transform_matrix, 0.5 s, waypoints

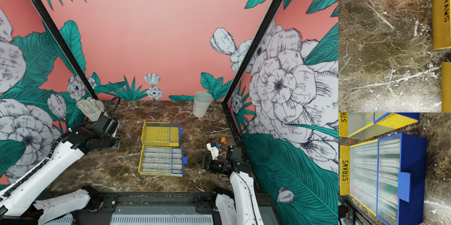R 171 -219 121, 39 72 -57, -2 -61 -79, 45. L 247 209 189, 41 -3 -91, -5 -100 1, 36. Camera -52 -61 799, 64 -1 -77, 0 -100 1
right matrix: 0.919 -0.017 0.394 0.171 -0.322 -0.612 0.723 -0.219 0.229 -0.791 -0.568 0.121; gripper: 0.045
left matrix: 0.909 -0.047 0.414 0.247 -0.040 -0.999 -0.027 0.209 0.415 0.008 -0.910 0.189; gripper: 0.036

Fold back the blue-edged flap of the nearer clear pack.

right matrix: 0.928 -0.027 0.373 0.165 -0.320 -0.574 0.754 -0.213 0.193 -0.819 -0.541 0.120; gripper: 0.046
left matrix: 0.914 -0.041 0.404 0.244 -0.037 -0.999 -0.018 0.212 0.404 0.001 -0.915 0.185
